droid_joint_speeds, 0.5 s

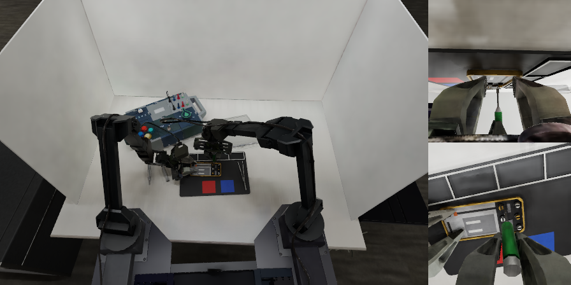R joints 42 26 14 -2 53 58, 301 -14 91, -2 -3 -100, -24 -97 3, 13. L joints -9 36 42 84 -50 -15, 301 72 18, 8 -78 -62, 100 8 2, 34. Camera -193 10 961, 55 -3 -84, -5 -100 0

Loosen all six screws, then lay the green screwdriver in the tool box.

[0.04, -0.10, 0.18, 0.00, -0.06, 1.67, 1.00, 0.00, 0.00, 0.00, 0.00, 0.00, 0.00, 0.50]
